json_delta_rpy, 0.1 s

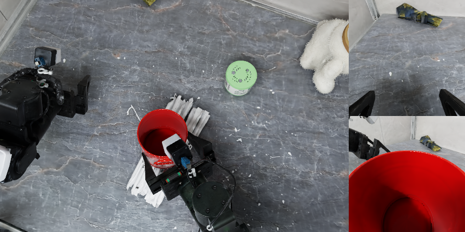R 306 82 70, 58 77 -26, 80 -60 -1, 93. L 371 351 55, 86 17 -48, 17 -98 -3, 94. Camera 148 -1 755, 31 13 -94, 38 -92 0

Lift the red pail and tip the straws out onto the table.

{"right": {"position": {"x": 0.0, "y": 0.6, "z": 0.5}, "rotation": {"roll": 0.0, "pitch": 0.2, "yaw": 0.1}, "grip": 0.88}}
